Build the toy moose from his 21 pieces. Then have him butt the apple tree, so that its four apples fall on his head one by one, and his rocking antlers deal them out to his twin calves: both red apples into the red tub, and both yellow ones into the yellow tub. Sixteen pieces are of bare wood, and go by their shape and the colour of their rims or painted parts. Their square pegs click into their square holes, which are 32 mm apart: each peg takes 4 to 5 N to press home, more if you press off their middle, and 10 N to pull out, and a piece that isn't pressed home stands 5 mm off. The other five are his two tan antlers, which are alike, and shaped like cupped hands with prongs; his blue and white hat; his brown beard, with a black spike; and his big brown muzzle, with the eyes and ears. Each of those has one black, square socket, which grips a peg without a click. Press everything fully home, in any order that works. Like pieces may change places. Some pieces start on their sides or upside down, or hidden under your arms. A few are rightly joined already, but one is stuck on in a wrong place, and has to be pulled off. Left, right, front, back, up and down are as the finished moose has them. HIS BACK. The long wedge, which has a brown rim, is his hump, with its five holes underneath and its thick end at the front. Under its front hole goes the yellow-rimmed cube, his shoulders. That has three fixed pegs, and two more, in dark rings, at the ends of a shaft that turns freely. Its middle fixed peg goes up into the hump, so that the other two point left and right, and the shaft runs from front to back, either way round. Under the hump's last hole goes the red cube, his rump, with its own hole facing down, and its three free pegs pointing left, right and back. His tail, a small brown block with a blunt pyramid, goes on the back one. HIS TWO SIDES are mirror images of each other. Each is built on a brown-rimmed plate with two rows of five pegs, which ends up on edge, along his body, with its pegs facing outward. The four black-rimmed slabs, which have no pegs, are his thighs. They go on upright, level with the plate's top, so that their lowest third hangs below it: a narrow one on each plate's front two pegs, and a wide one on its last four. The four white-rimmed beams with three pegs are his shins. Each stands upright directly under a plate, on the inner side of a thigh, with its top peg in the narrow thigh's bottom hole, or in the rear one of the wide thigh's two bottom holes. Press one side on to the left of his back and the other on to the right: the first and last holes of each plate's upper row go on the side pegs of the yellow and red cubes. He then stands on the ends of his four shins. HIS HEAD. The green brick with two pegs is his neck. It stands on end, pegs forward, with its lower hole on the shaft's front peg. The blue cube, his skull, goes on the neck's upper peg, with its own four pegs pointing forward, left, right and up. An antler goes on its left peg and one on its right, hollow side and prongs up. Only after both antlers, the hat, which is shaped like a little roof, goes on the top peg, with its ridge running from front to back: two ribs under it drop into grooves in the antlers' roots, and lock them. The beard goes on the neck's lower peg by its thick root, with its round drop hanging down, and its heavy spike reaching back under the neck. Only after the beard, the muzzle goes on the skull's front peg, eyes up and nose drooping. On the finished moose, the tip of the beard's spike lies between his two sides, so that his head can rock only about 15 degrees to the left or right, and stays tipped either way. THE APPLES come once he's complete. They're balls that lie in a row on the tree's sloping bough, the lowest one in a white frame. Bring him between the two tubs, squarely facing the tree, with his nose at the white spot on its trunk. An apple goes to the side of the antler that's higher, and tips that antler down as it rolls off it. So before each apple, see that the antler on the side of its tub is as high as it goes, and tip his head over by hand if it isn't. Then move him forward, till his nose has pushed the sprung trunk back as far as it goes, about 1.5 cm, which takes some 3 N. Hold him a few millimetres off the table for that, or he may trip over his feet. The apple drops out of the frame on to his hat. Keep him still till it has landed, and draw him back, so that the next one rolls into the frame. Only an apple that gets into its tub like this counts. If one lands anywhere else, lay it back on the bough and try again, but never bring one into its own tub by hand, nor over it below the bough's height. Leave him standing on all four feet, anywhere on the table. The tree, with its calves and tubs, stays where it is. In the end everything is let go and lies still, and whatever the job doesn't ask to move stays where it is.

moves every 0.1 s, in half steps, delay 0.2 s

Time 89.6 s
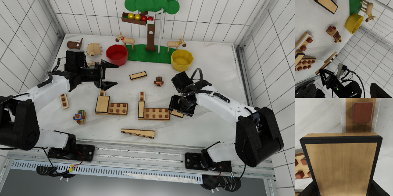C561 R531696338484597516597518486063 L467668373584543534515423562075

R454506505517482511490
R475516512513492507490
R479520516511496507490
R479508518511496507490
